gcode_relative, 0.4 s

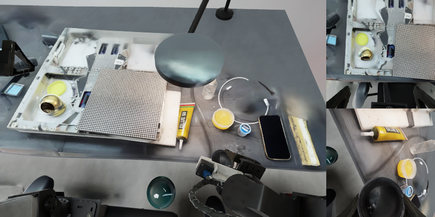R 158 -133 90, 65 25 -72, 75 -34 57, 59. L 271 362 303, 45 2 -89, 3 -100 -1, 93. Camera 49 9 566, 48 6 -87, 8 -100 -3

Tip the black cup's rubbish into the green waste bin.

T1 G91 G1 X37.1 Y-27.7 Z2.2 A2.3 B1.1 C-1.0 S48.0
T2 G91 G1 X0.0 Y0.0 Z0.0 A0.0 B0.0 C0.0 S93.2
